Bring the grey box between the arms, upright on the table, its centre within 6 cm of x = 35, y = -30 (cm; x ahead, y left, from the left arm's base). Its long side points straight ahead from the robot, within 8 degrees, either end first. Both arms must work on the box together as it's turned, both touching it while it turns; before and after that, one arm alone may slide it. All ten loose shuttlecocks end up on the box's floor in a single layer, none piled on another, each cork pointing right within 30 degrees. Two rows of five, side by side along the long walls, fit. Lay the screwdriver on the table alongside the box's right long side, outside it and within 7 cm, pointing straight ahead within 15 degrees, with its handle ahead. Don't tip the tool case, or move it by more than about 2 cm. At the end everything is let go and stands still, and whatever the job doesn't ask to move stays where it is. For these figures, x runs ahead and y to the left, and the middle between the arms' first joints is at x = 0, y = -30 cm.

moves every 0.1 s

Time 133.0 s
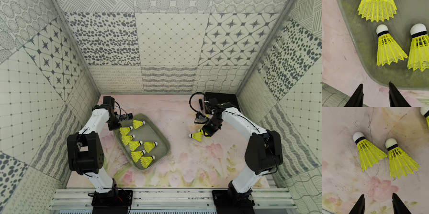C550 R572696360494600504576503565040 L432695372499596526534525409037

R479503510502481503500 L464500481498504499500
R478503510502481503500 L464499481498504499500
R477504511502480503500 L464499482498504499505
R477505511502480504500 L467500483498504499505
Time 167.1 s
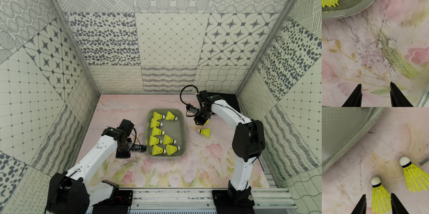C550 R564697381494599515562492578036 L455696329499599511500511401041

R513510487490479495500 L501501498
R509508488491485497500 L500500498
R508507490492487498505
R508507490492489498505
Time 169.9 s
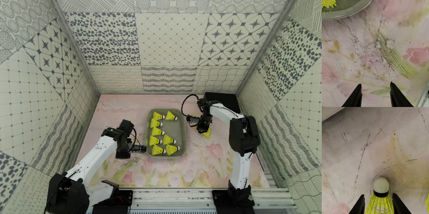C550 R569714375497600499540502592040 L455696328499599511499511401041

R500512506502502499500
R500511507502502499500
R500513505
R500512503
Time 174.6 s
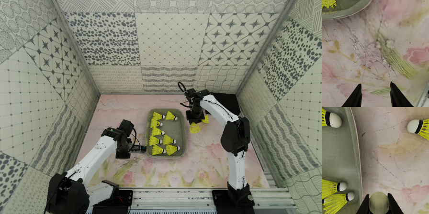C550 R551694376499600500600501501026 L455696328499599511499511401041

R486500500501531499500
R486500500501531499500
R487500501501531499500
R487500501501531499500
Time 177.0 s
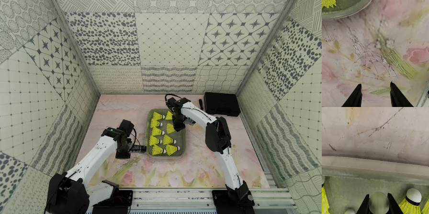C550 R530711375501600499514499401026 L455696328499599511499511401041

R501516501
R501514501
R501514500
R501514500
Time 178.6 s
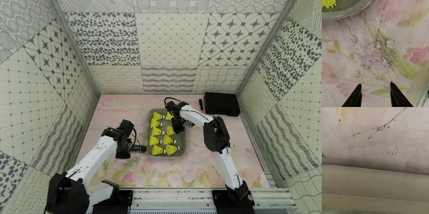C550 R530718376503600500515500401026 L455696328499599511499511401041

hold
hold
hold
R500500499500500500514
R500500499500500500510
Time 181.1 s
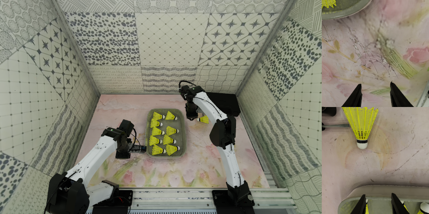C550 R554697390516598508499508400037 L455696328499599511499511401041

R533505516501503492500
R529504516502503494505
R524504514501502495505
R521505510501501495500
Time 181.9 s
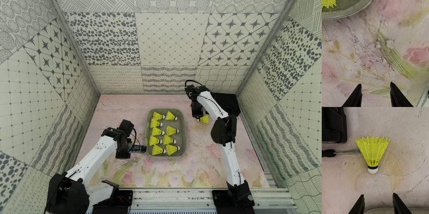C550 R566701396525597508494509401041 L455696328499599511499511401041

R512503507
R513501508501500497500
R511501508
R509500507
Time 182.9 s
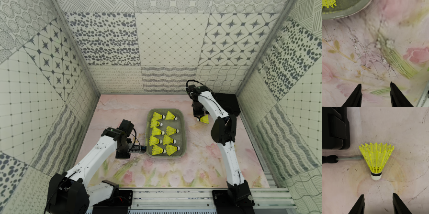C550 R569702398527596508494510401041 L455696328499599511499511401041

R503499502
R501499502
hold
hold
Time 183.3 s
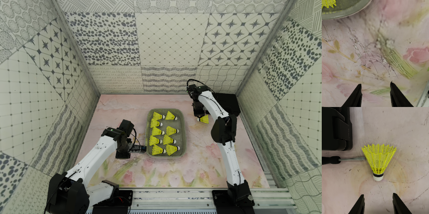C550 R569701399528596509494511401041 L455696328499599511499511401041

hold
hold
hold
hold
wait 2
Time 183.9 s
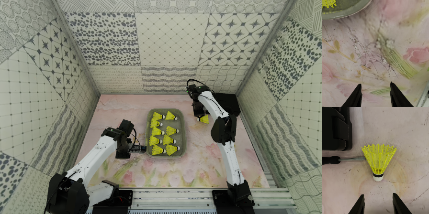C550 R569702399528596509494511401041 L455696328499599511499511401041

R502514500500502499500
R502526501
R503529502500502499500
R502524506502503499500
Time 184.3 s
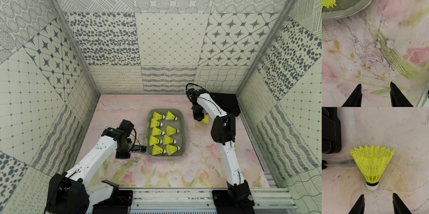C550 R570709397530595505494507400041 L455696328499599511499511401041

R501517510505503500500
R502520508503503499500
R502521504502503499500
R502518504502503499500
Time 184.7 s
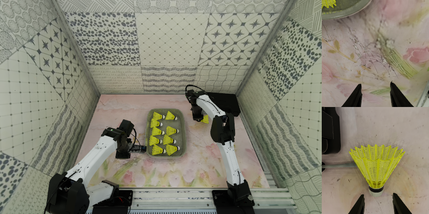C550 R571714399530595506494508401041 L455696328499599511499511401041

R502515503502503500500
R502513504502503500500
R502513503502503500500
R502514502
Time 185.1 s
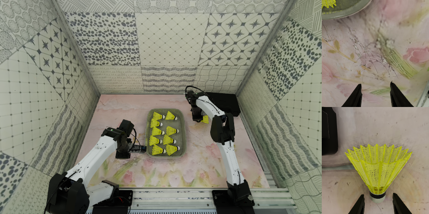C550 R571716399530595507493510401041 L455696328499599511499511401041

R502513501
R502510501501502499495
R502507501501502499495
R502506500500502499493
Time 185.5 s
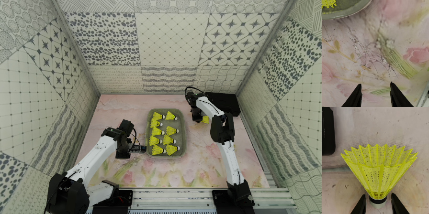C550 R571718400531595507493510401036 L455696328499599511499511401041

R501505500500502500495
R501505500
R501502500
hold
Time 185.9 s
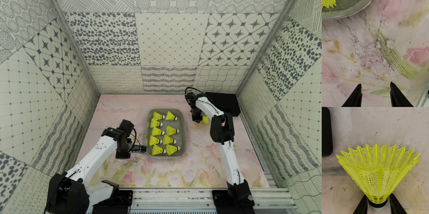C550 R571719400531595507491510401033 L455696328499599511499511401041

hold
R500500500500500500495
R500499500500500500495
R500499500500500500492
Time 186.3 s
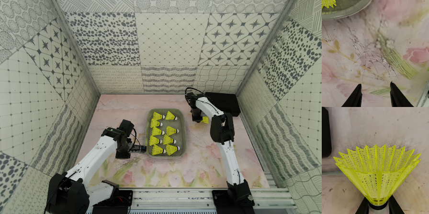C550 R571720400531595507491510401027 L455696328499599511499511401041

R500499500500500500492
R500499500500500500492
R500499500500500500495
R500499500500500500495
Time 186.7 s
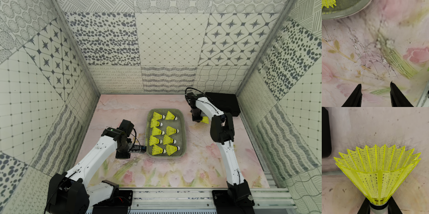C550 R571720400531595507491510401024 L455696328499599511499511401041

R500499500500500500506
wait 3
R500483500502500500500
R500468500504499501500
R498445500505497501500
R497423501507494502500
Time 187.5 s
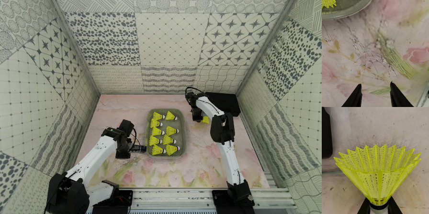C550 R571716399531595507491510401024 L455696328499599511499511401041

R496430502508494502500
R494441498503487502500
R491458493498480501500
R488471493494474501500
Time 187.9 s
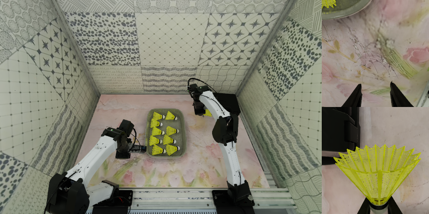C550 R571700401529595514501514401024 L455696328499599511499511401041

R485477492493471502500
R481480492492469503500
R478482493493468504500
R477484494493468504500
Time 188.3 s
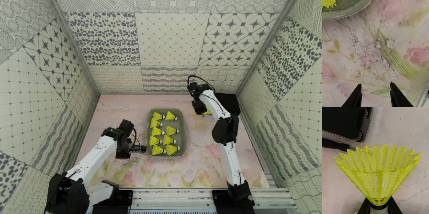C550 R568696399525596513526506404024 L455696328499599511499511401041

R477488494493467504500
R477488495494467505500
R477493495493467504500
R477493495494467505500
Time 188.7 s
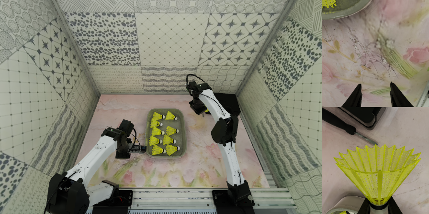C550 R564694398520597513552501415024 L455696328499599511499511401041

R477494496494467505500
R477498495494467504500
R476498496494467505500
R476500496495467505500
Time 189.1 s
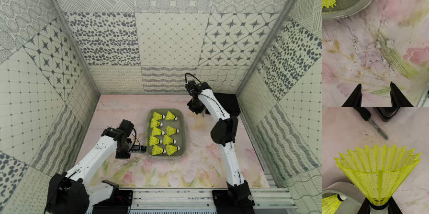C550 R560693397515598512574498433024 L455696328499599511499511401041

R475500496495467505500
R476502496495467505500
R475502496496467505500
R475502497496467505500
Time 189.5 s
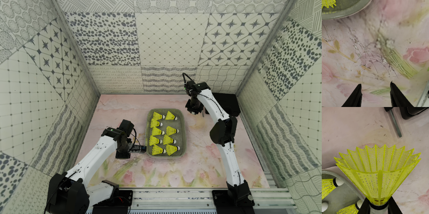C550 R556693396509599511590496456024 L455696328499599511499511401041

R475502497497467505500
R475502497497466506500
R475502496497466506500
R475502497498466506500
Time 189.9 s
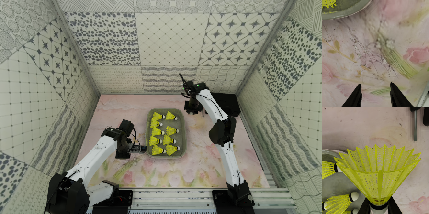C550 R552694395505599510599497484024 L455696328499599511499511401041

R474502497499467506500
R474502498499467507500
R474503498499466507500
R474502498500466507500
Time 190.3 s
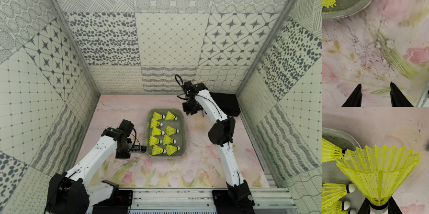C550 R549694394500600508599499512024 L455696328499599511499511401041

R473502499501466508500
R472501499502466508500
R472501498502466508500
R472501497502467508500
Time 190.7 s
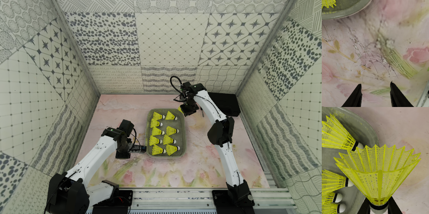C550 R545695393495600507591502540024 L455696328499599511499511401041

R472499497502467509500
R472499497503467509500
R473499497503466509500
R472501497504466509500
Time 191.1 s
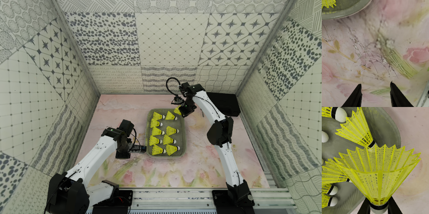C550 R541696392490599505576504564024 L455696328499599511499511401041

R472499497504466510500
R471500497504466510500
R471496498506466511500
R471499498506467511500
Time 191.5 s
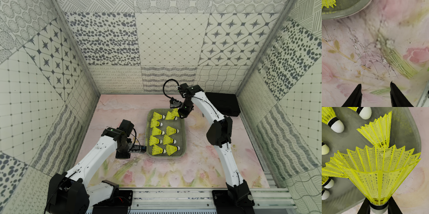C550 R537698391485599503555505584024 L455696328499599511499511401041

R470501497506467511500
R470499497507467511500
R469499497508466512500
R470503497508467512500
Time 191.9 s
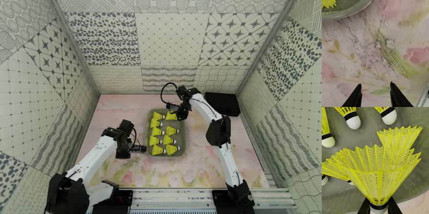C550 R533703390482598500529505596024 L455696328499599511499511401041

R471504498508468512500
R473505500508474512500
R474506501508479512500
R477501501506485511500
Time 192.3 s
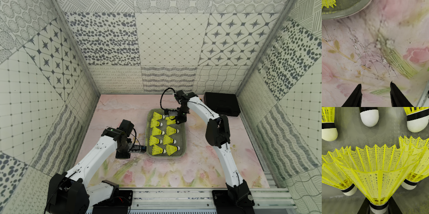C550 R531712389479598497508505600024 L455696328499599511499511401041

R479497502506490510500
R480494505506493511500
R482498502504494509500
R482494501504495509500
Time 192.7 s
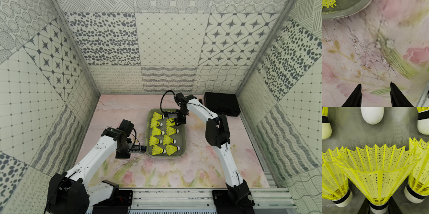C550 R530716389478598498504503600024 L455696328499599511499511401041

R482492502504495509500
R483494500503496509500
R483494500503496508500
R484495500502496508500
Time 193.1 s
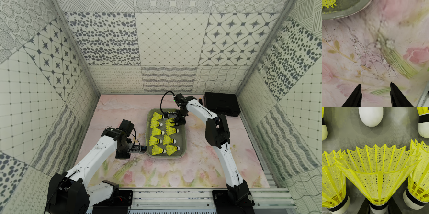C550 R529718390476597499503502600024 L455696328499599511499511401041

R486497499502496507500
R487498499502497506500
R487498499502497506500
R488495499502497505500
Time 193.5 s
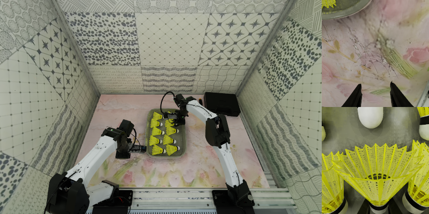C550 R528719390475597499503501600024 L455696328499599511499511401041

R489494498502497505500
R489494498501497505500
R489494498501497505500
R489494498501497505500
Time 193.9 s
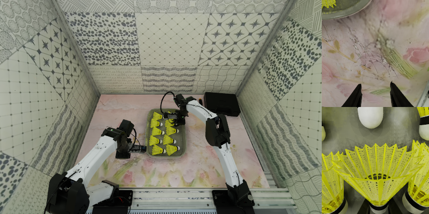C550 R528719390475597500503501600024 L455696328499599511499511401041

R489494498501497505500
R490494497501497504500
R492495497500498503500
R495495498
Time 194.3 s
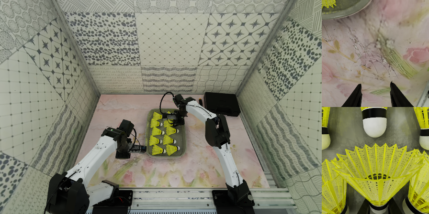C550 R525719389472596500500500600024 L455696328499599511499511401041

R499495500
R501496501
R503496502
R503496502
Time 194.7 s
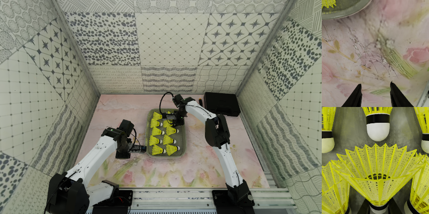C550 R525719389471596499500501600024 L455696328499599511499511401041

R502496502
R501496502
R500496503
R500497502
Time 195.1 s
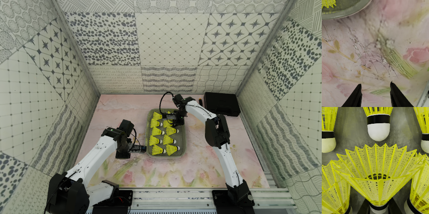C550 R525718389471596499500501600024 L455696328499599511499511401041

R500498502
hold
hold
R501500501501500500514
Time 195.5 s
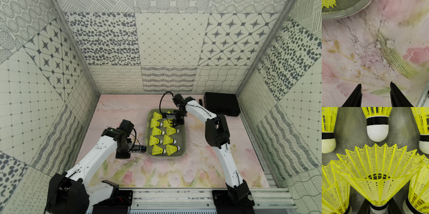C550 R525718389471596499500501600027 L455696328499599511499511401041

R501500501501500500512
R501500500501500500507
hold
R501502500
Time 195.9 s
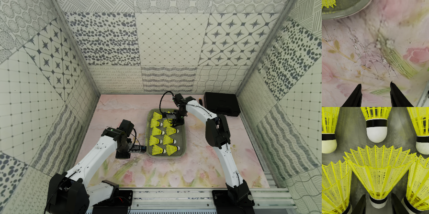C550 R525717389470595500500500600037 L455696328499599511499511401041

R501503500
R503486499
R504468499501500500500
R509445500502503500500
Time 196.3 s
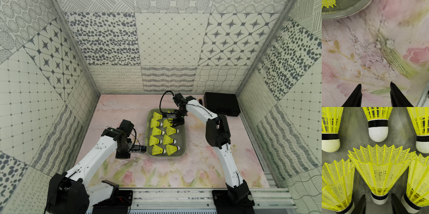C550 R525714389471596500500500600037 L455696328499599511499511401041

R513427503504506501500
R522436506504514498500
R530455505502521495500
R535483504498526492500
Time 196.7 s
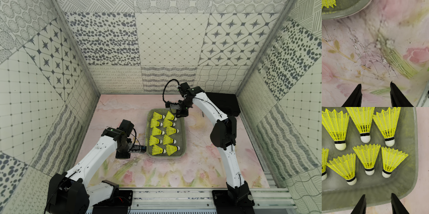C550 R530692393470595511511492599037 L455696328499599511499511401041

R535499506497529491500
R535508508498530491495
R534508510500530492495
R533505514504531493500
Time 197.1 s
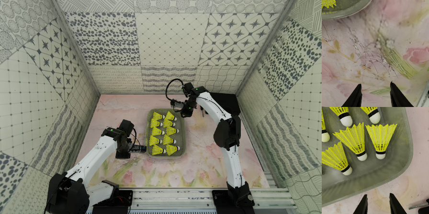C550 R540694393482597514537494593032 L455696328499599511499511401041

R531501518507531495500
R531499520508531496500
R530500521509531496500
R530501521510531497495
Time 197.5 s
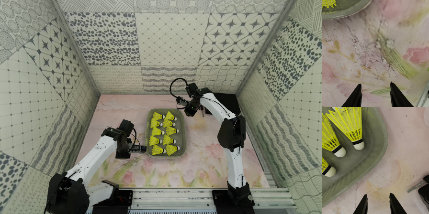C550 R550695397491597523561487579031 L455696328499599511499511401041

R531502520510531497495
R531500520511531498500
R531498522513531499500
R531499522514530499500
